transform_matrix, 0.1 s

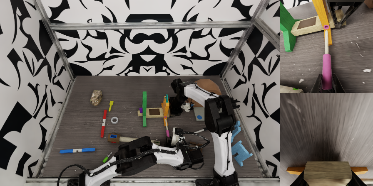R 414 -131 28, -1 25 -97, -100 -3 0, 60. L 238 -100 28, 86 15 -49, 2 -97 -25, 15. Camera -126 59 882, 63 0 -78, 0 -100 0
right matrix: 0.033 -0.999 -0.008 0.414 -0.968 -0.034 0.248 -0.131 -0.248 0.000 -0.969 0.028; gripper: 0.060
left matrix: 0.515 0.020 0.857 0.238 -0.209 -0.967 0.148 -0.100 0.832 -0.255 -0.494 0.028; gripper: 0.015

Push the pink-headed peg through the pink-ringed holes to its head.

right gripper: 0.046
left matrix: 0.514 0.022 0.857 0.246 -0.201 -0.969 0.145 -0.100 0.834 -0.247 -0.494 0.029; gripper: 0.000
